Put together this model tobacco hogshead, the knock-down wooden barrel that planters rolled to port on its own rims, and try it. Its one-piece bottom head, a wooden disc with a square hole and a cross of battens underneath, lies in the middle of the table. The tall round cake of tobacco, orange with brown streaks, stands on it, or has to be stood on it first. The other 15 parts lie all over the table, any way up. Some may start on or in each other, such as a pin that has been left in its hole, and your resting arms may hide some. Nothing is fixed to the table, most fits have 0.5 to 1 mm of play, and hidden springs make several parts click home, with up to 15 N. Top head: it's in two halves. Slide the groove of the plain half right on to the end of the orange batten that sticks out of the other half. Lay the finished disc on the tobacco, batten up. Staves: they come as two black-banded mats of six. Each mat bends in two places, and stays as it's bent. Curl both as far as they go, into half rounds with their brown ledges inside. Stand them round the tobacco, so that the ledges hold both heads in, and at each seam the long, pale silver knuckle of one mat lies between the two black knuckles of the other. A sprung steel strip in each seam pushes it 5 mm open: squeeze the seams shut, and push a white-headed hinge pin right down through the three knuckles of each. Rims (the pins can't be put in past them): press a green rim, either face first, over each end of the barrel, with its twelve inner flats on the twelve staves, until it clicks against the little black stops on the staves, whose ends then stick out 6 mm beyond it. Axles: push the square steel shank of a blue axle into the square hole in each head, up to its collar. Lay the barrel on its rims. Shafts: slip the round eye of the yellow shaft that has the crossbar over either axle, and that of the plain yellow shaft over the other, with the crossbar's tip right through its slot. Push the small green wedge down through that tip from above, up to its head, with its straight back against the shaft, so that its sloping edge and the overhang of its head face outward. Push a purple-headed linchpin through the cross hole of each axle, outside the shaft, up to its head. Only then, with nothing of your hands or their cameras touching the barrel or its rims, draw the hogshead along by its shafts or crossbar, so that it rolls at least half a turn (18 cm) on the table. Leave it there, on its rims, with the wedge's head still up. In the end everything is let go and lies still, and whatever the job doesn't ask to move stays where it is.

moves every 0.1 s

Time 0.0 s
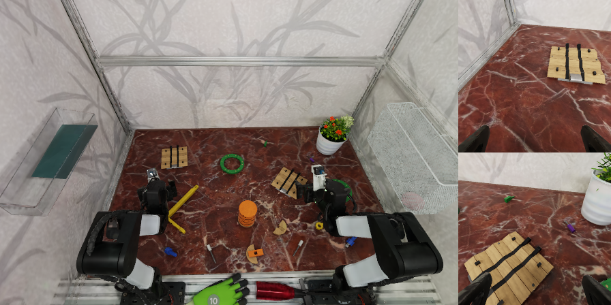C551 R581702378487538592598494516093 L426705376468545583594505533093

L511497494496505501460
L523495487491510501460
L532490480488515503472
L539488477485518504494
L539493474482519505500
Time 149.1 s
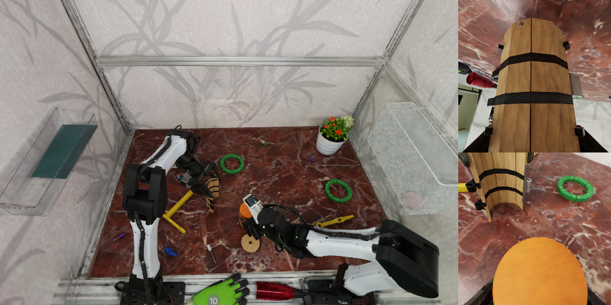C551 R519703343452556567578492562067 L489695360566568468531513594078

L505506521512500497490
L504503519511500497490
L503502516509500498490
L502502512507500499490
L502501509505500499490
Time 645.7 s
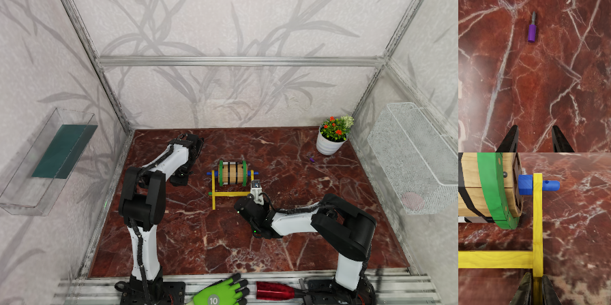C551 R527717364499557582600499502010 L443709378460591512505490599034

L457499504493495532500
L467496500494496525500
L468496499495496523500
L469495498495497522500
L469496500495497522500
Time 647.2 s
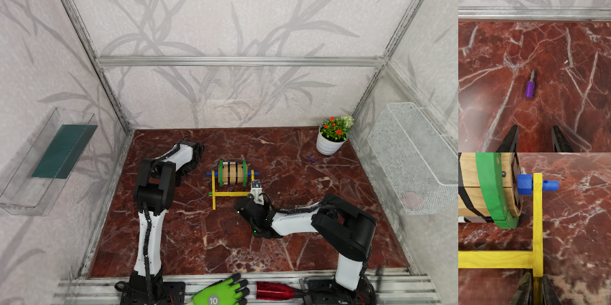C551 R527717364499558582600499502010 L428714381428570501499497600034

L490494496496501507500
L491494496496501507500
L491494496496501507500
L492495496496501506500
L494497497497500504500
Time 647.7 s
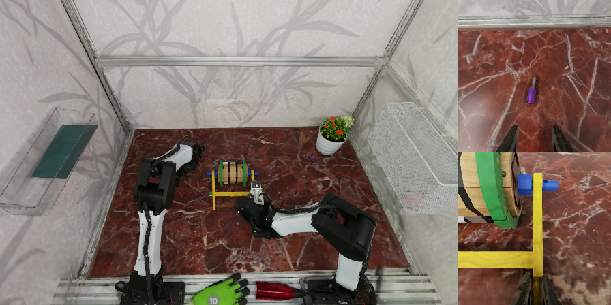C551 R527717364499558582600499502010 L426713380425566500500500600034

L497498498
hold
hold
hold
hold
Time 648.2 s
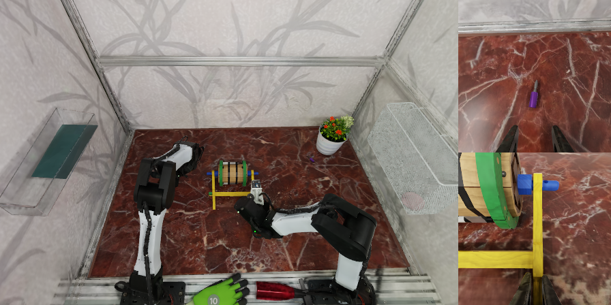C551 R527717364499558582600499502010 L425712380424565499500501600034

hold
L495507499501505499500
L489513497501510499500
L486516496501512499500
L489503504505511498500
L493494515509509498500
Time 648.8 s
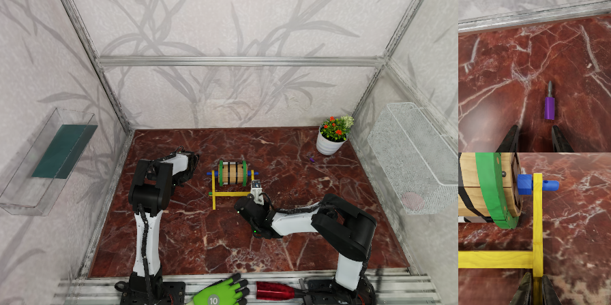C551 R527717364499558582600499502010 L421720376424565502508507599034

L494492516509508499500
L494495513507507499500
L493497509505506500500
L494494508505505500500
L494496507505503499500
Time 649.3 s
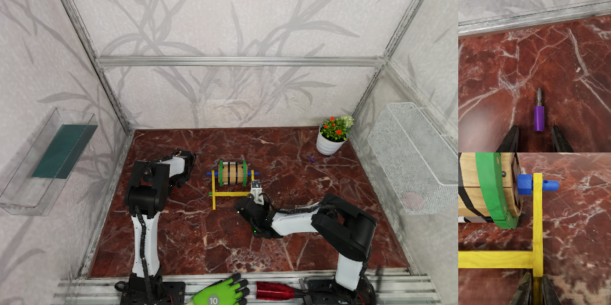C551 R527717364499558582600499502010 L418721378424565508514504599034

L494498506505502498500
L495499506505502498500
L497499504504501497500
L499499503504501497500
L501499502504501496500
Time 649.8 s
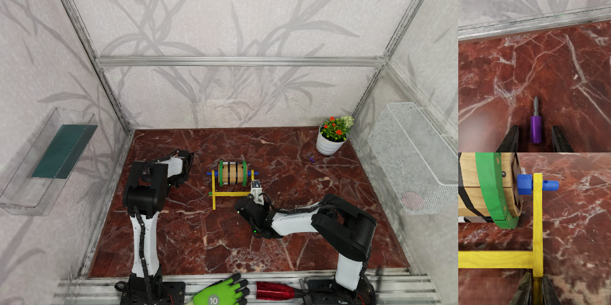C551 R527717364499558582600499502010 L416720379423563510515503599034

L502499502503501496500
L502499502503501496495
L502499501503501496495
L503499502503501496490
L503499503503501496490
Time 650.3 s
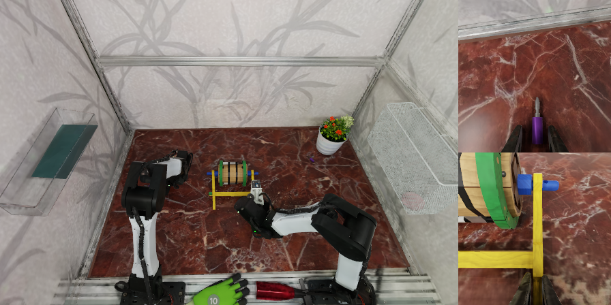C551 R527717364499558582600499502010 L416720379424564511516501599024

L503500503502500497490
L502500502501500498490
L501500500500500499491
L501500500500500500492
L500500500500500500494
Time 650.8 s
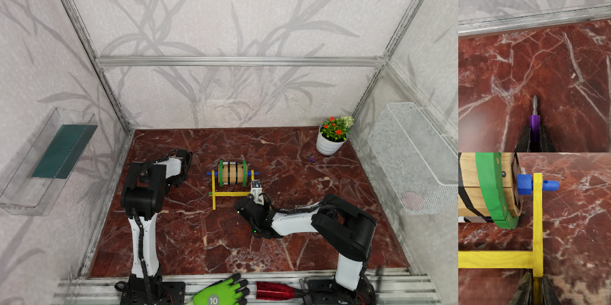C551 R527717364499558582600499502010 L416720380426566512516500599010

L500500500500500500495
L500500500500500501495
L500500500500500500495
L500500500500500500505
hold
hold
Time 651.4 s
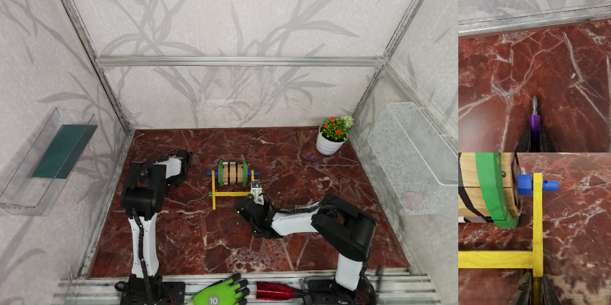C551 R527717364500558582600499502010 L416720380426566512516500599010

hold
L502489500499500498500
L504477500499499495500
L510469501498499488500
L515461503498498482500
L521464502498497478500
L526470499495496476500
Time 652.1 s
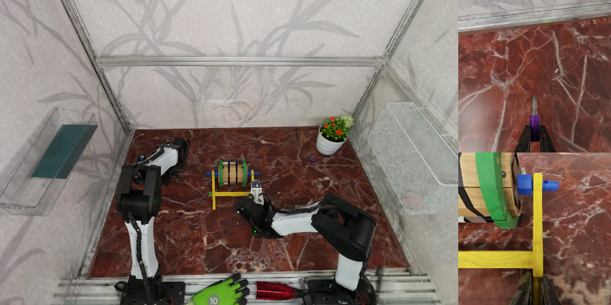C551 R527717364500558582600499502010 L422710383439579512515496599010

L532480495493497475500
L537485494492497475500
L537490493492496474500
L537493493491496474500
L537497494491496474500
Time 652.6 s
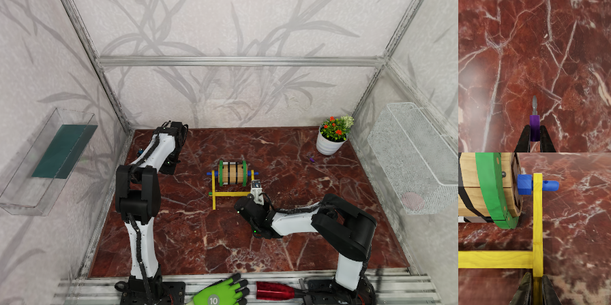C551 R527717364500558582600498502010 L435701385467594510511493599010

L539501494489496474500
L540502494489496474500
L540501495489496473500
L540499495490496473500
L540498496490496473500
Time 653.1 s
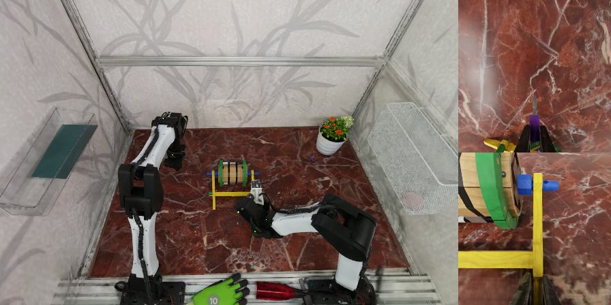C551 R527717364500558582600498502010 L449698387499600504507496600010

L540497497490496473500
L541497497490496473500
L541497497490496473500
L541496497490496472500
L543495498490496472500
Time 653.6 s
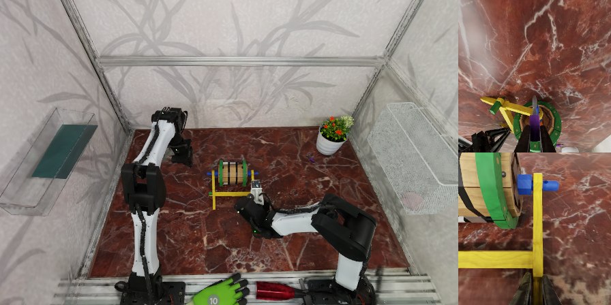C551 R527717364500558582600498502010 L463694388530596500504499600010

L543495499490496473500
L533498498491497479500
L531501498491497480500
L529503498492497482500
L528504500493497482500
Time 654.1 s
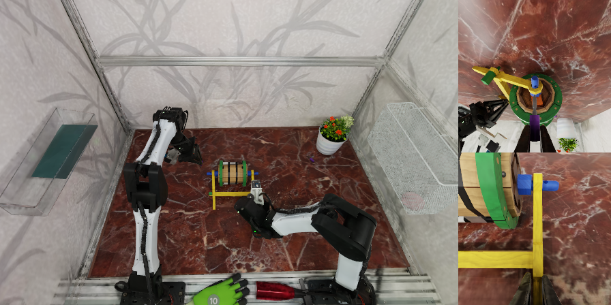C551 R527717364500558582600498502010 L474692389551586497502503600010

L524506501493497485500
L519512500493497488500
L515516499493498490500
L513518499493498491500
L512516500495498491500
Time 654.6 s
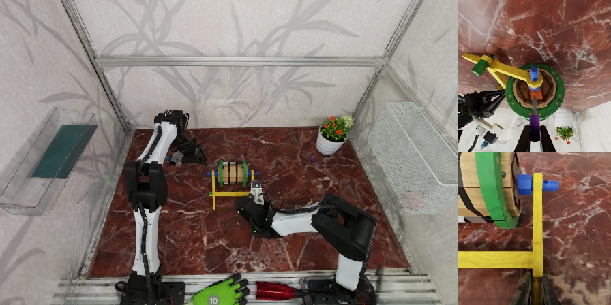C551 R527717364500558582600498502010 L478693389560580496501505600010

L511516500495498491500
L510516500495498491500
L509509501496498493500
L508506501497498494500
L507505499496498496500
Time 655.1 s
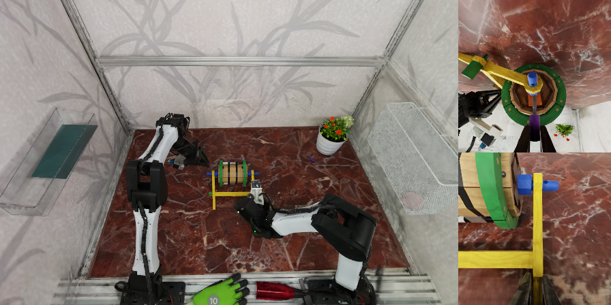C551 R527717364500558582600498502010 L480697389564577495501506600010

L506505498496498496500
L506503498496499496500
L505502498496499496500
L504502498496499497500
L503503498497499498500
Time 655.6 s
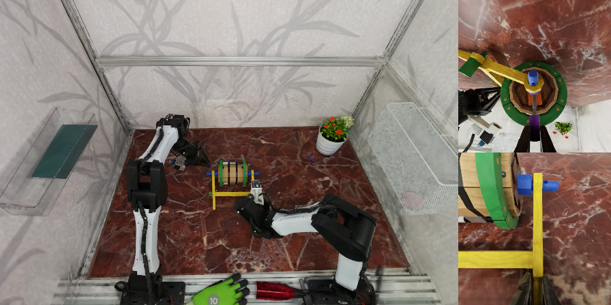C551 R527717364500558582600498502010 L481697389566575495500507600010

L502504498497500499500
L501504499
L500504499
hold
L500497501
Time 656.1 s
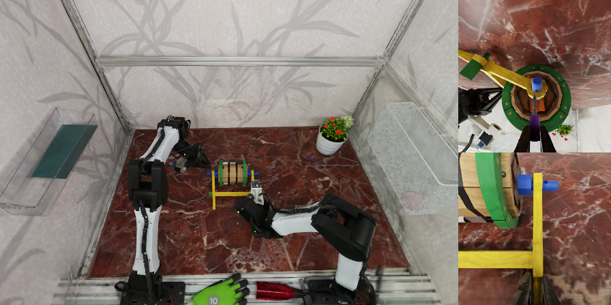C551 R527717364500558582600498502011 L481699389567574492499511599010

L500495502
L499496501
L499497500
L499499500
hold
L499502500
L498504500
L498505500
L498505500
L498505500
L498504500
L498505500
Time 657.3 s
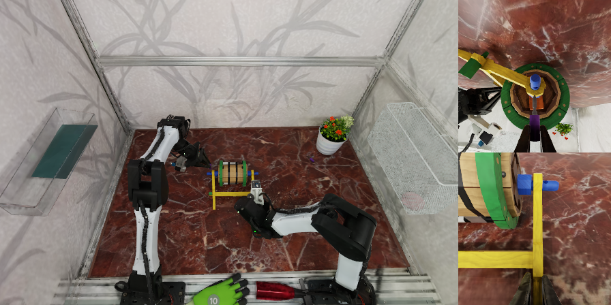C551 R527717364500558582600498502011 L481698389567574493500510600010

L498504500
L498502500
hold
hold
hold
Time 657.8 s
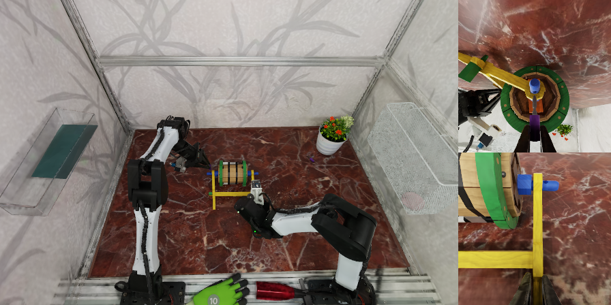C551 R527717364500558582600498502011 L481699389567574493500510600010

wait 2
L500501500
L500503500
L502504499
L504504499
L502504500
L499502500
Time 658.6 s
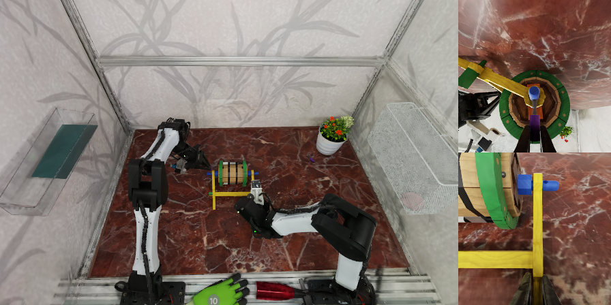C551 R527717364500558582600498502011 L481702389567574493500510600010

hold
hold
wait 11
L500502499501500500500
L500506499502500499500
L500510499503500498500
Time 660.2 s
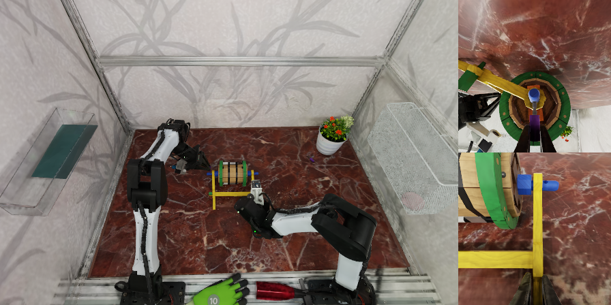C551 R527717364500558582600498502011 L481703389567574494500508600010

L500513500503500498500
L498516498500500500500
L496517497498500501500
L495521496496500504500
L493525494495500505500
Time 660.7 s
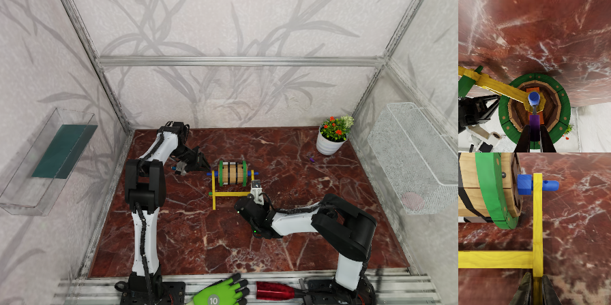C551 R527717364500558582600498502011 L481704388569573497500505600010

L493529492494501507500
L493533491492501508500
L492537489491501509500
L489541488490501511500
L486545487489501512500
L484549486488501514500
L483553484487501515500
L481557483486501516500
L481557483486501516500
L481557483487501516500
L481557483487501516500
L481556483487501516500
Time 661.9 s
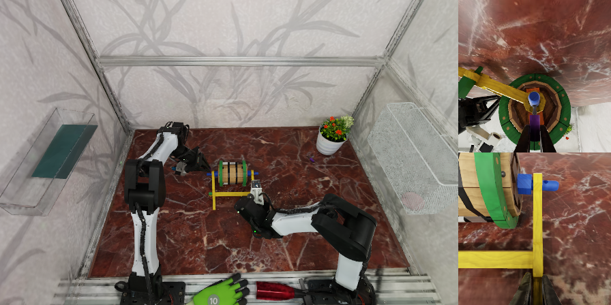C551 R527717364500558582600498502011 L481704388569573497499504600010

L482551486488501514500
L484545488489500512500
L486539490490500510500
L490534492492500508500
L493529493493500507500
L495523495494500505500
L497518497496500503500
L499513500497500501500
L499513499497500501500
L498514499497500502500
L498514500497500502500
L498514499497500502500
L498514499497500502500
L498514499497500502500
L498514499497500502500
L498513500497500502500
L498513499497500502500
L499512500497500502500
L499512499497500501500
L499512499
L500510500499500499500
L500508500501500496500
L498513498500500498500
L497517496499500501500
L494520495499501506500
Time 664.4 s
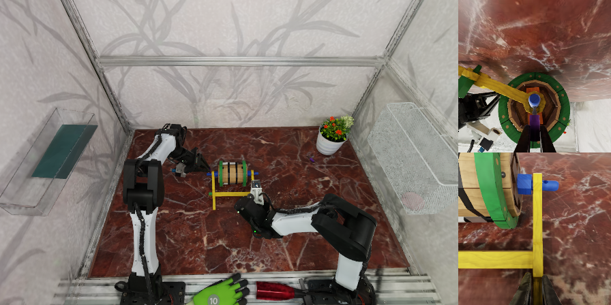C551 R527717364500558582600498502010 L481704388573569498498505600010

L492524494498501509500
L490528492496501510500
L488532490495502512500
L487536489494502513500
L485540487493502514500
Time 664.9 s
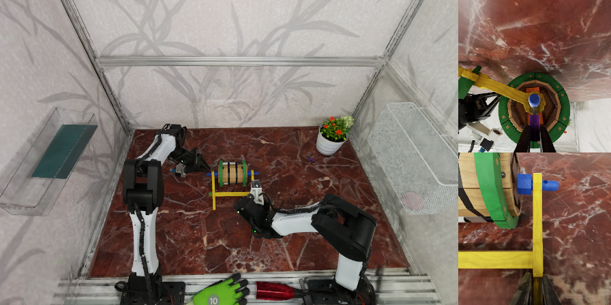C551 R527717364500558582600498502010 L481704388573569498498505600010

L484544485491502516500
L484548483490502517500
L482552481489502519500
L480556480488502520500
L479559479488502522500
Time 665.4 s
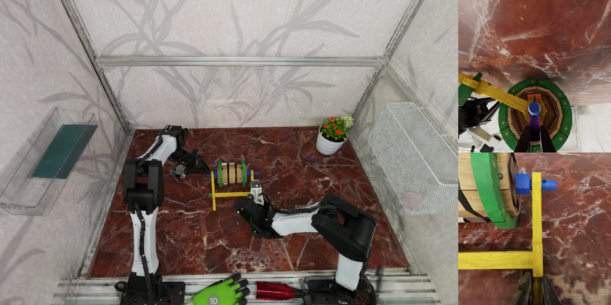C551 R527717364500558582600498502011 L480706387571570497499506600010

L478556479488502521500
L476559478487502522500
L474563476486502523500
L474563476486502523500
L475563476486502523500
L473567474484503525500
L473567474484503525500
L473567474485502525500
L473566474485502525500
L473567474485502525500
L473566475485503525500
L473567474485503525500
L473567474485502525500
L473566474485502525500
L473567474485502525500
L473566474485503525500
L473566474485503525500
L473566474485502525500
L473567474484502525500
L500500500500500500500
hold
L499502499
L499503499
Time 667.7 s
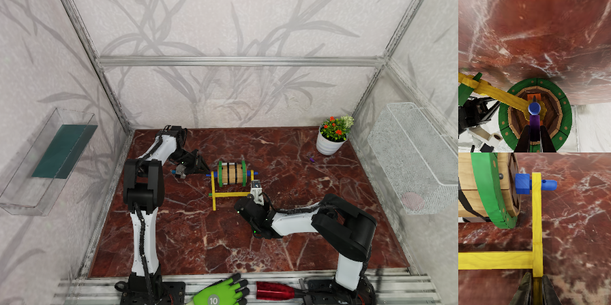C551 R527717364500558582600498502011 L480706387571570497499506600010

L499503499
L499503499
L499502500
L499502500
L499502500
L499502500
L499502500
R500500500500500500521 L499502500500500501515
R500500500500500500521 L499502499500500501515
R500499500500500500514 L500501500500500500510
R497499499 L504496500
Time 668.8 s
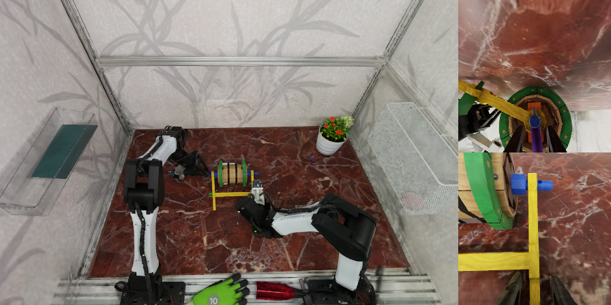C551 R528717365501558582600498500030 L479709387568573496498507600024

R497499499 L505494500501500496500
R497498499 L505494500501500496500
R497485493501498500500 L497486500502501498500
R498471486 L490478501503503499500
R511464492501496500500 L488475500507506502500
R522460501502494501500 L489475501511509504500
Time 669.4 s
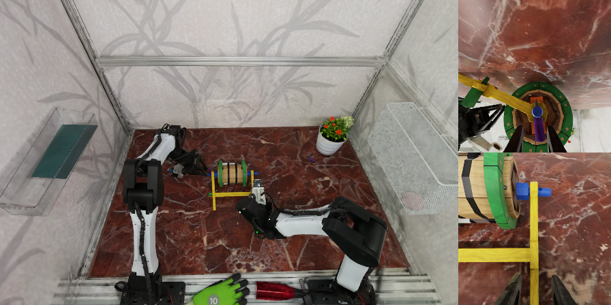C551 R529711362499558582600499503030 L477706387568573495502505600024

R530469508502493500500 L490480499511510507500
R533484517501492499500 L490479497513511509500
R528493521501489500500 L490475498515512509500
R524496526502487501500 L489474498517512510500
R510492520504488503500 L491475499514509507500
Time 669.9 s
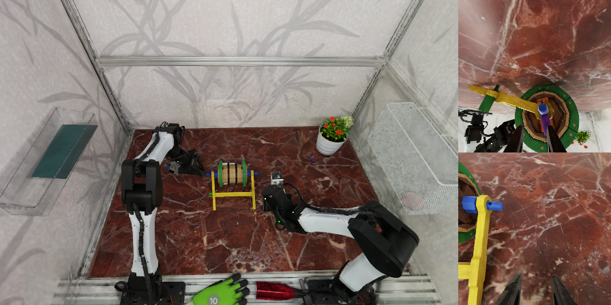C551 R547710368499561580600495505030 L474704385561579495514496599024

R506487523506487504500 L495479496514509508500
R508485526507486505500 L498486491513510508500
R517486531507487504500 L500489489514511510500
R511485524507489504500 L500487495514509507500
R507486523507487503505 L500486499516509508500
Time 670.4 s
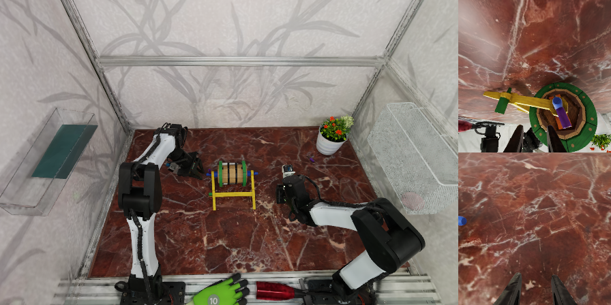C551 R557710376492560580599497512031 L474704380554584495525490596024

R509489525507485503505 L499487499517509508500
R519492530506486503500 L501489496517510509500
R512493523506488502500 L501487500515508507500
R507491524506486502500 L500487502516508507514
R507487528508485502500 L499488502517509508514
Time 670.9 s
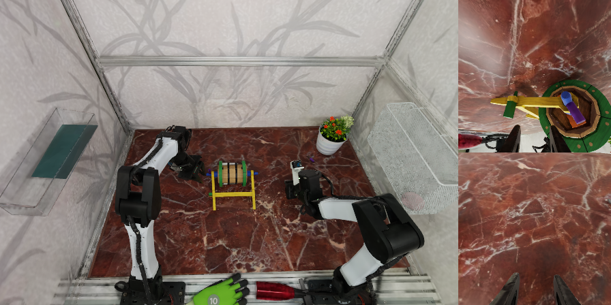C551 R567713383485561578598499519035 L474704377547588498536482592033

R517487535508485503500 L500489497517510509508
R511482531509488502500 L501486501515508507500
R508480532510486502500 L501485502516509507500
R509481533511485502500 L500487503517509508500
R518484538510485502500 L500489498518510509500
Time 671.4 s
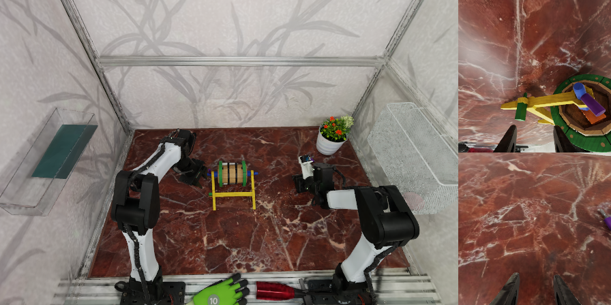C551 R578715392479560577596501526035 L475705372540592502548478585037

R514484530509488502500 L500487502516508507500
R511483529509487501500 L500485504517508507500
R513485528509486501500 L500486504518509508500
R520489532508485501500 L501488499518510509500
R517490524506488501500 L501486503516508507500
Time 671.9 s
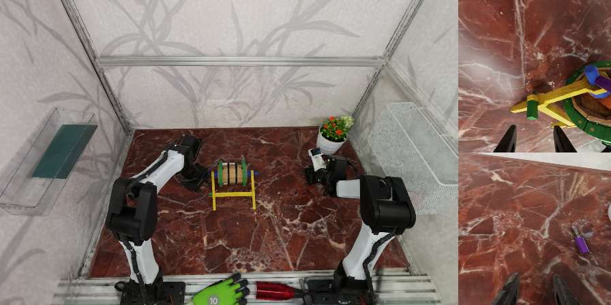C551 R590715402473556578595501532035 L476705368533594507559474576037

R516492521506487501500 L500485506517508507500
R516493519505486501500 L500486505518508507500
R522496523505485501500 L501488500518510509500
R519494517505488501500 L501486504516508507500
R517495514505489501500 L502485505519509508500
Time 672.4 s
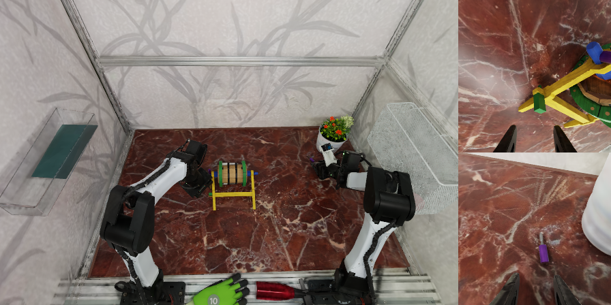C551 R601717409467555577592501539035 L477705364527595513569471567037

R516496513504489501500 L502486502521511510500
R510495512504490501500 L503487496523513512500
R505493508504492501500 L505485497526515513500
R496491503504493501500 L504485500527514513500
R492490504504493501500 L503486501527514514500
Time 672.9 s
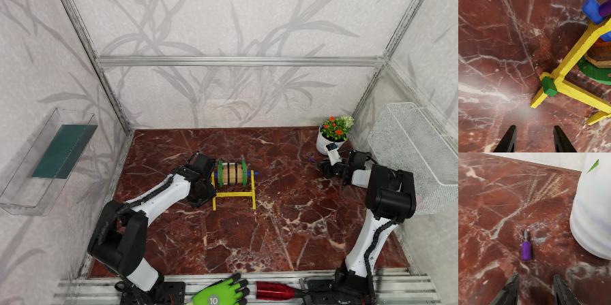C551 R606718411465555575591501542035 L479706356517595524584473547037

R492490505504494501500 L504488503527513514500
R493490505505494501500 L504488503528513513500
R495490505504495501500 L504490504528512513500
R497493504503497501500 L504491505529512513500
R498496503 L505493509530511513500
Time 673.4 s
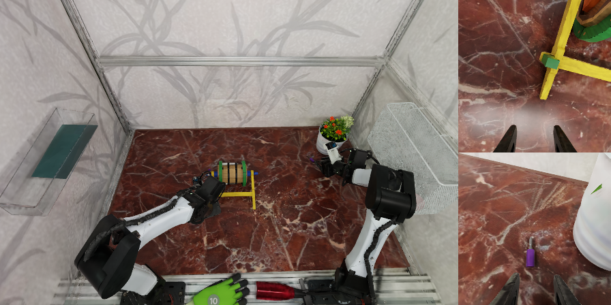C551 R605715412460552575588500547035 L481710348508591540596482523037

L506495511530510513500
L506495517529509511500
L506492522528507509500
L506489525526505507500
L505489526522503505500
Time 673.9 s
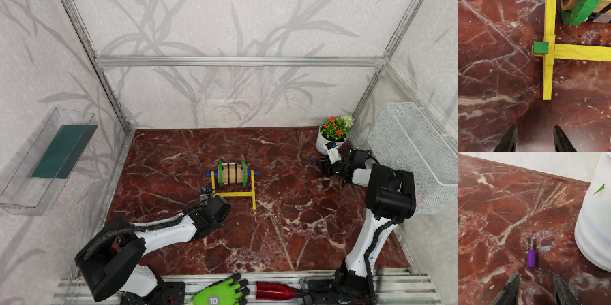C551 R604716412460552575588501547035 L482715348502582557600494505037

L504489526519502503500
L503489525516501502500
L503489523515500502500
L503490522514500502500
L502491520514500502500
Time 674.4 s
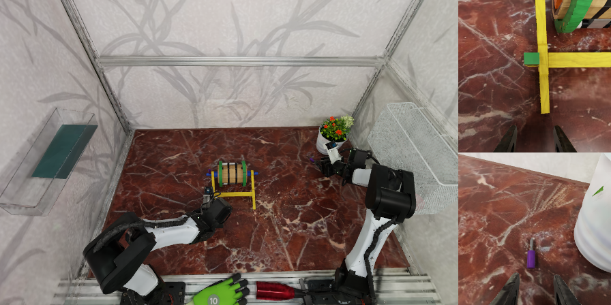C551 R605715412460552575588500547035 L482718351501577563600499500037

L502489518512499501500
L502487516511498499500
L502485515510498498500
L502485514510498498500
L501486513509498499500
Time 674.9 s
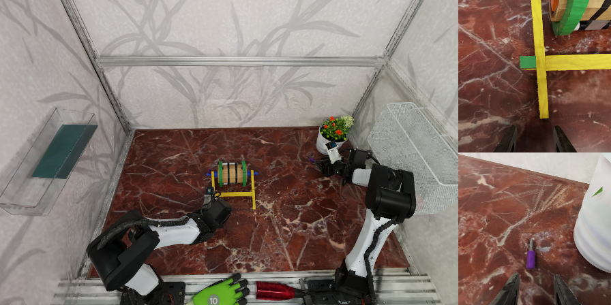C551 R605715412460552575588500547035 L483718352501576566600499499037

L500486512509497499500
L500487511508497499500
L501490508506498499500
L501493505504499499500
L501496502
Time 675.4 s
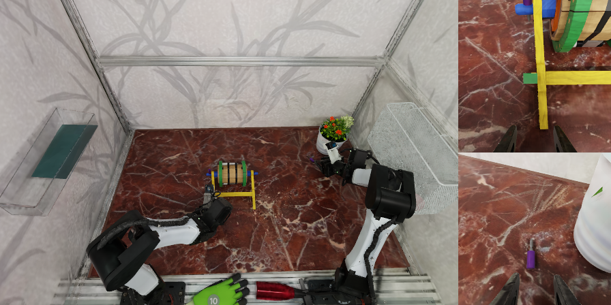C551 R605715412460552575588500547035 L483715355500571571600499501037

L501498501
hold
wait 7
R494504501 L504503505498499499500
R490507502 L507505509496497499500
R488509503 L509507512495496499500
